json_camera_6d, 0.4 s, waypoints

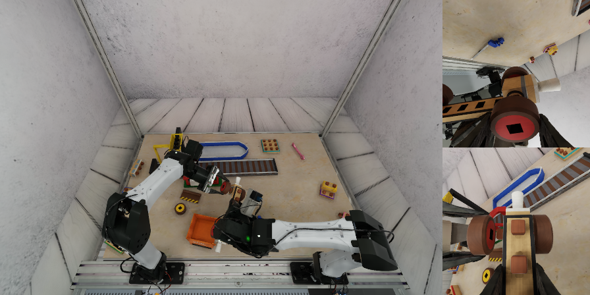R 53 209 734, -12 -39 91, 83 46 31, 31. L 11 154 759, 83 47 30, 40 -88 26, 51. Camera 880, -1 -66 -75
{"right": {"position": [0.053, 0.209, 0.734], "rotation": [0.540, -0.797, -0.270, 0.833, 0.459, 0.309], "gripper": 0.031}, "left": {"position": [0.011, 0.154, 0.759], "rotation": [-0.389, 0.092, 0.917, 0.402, -0.879, 0.258], "gripper": 0.051}}

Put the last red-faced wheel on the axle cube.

{"right": {"position": [0.054, 0.209, 0.733], "rotation": [0.539, -0.800, -0.264, 0.832, 0.459, 0.310], "gripper": 0.000}, "left": {"position": [0.013, 0.156, 0.761], "rotation": [-0.394, 0.093, 0.914, 0.395, -0.881, 0.260], "gripper": 0.010}}
